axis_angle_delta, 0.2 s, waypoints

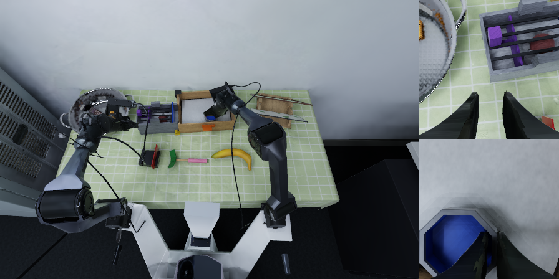R 451 -82 63, 29 11 -95, 38 -93 1, 6. L 327 288 183, 56 -7 -83, -12 -99 0, 20. Camera -142 -29 938, 46 -2 -89, 0 -100 2

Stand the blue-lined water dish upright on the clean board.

right position: 0.1 0.0 -0.7; rotation: 0.11 0.09 -0.99 1.3; gripper: 0.0
left position: 0.0 0.0 0.1; rotation: -0.91 0.42 0.02 0.2; gripper: 2.0
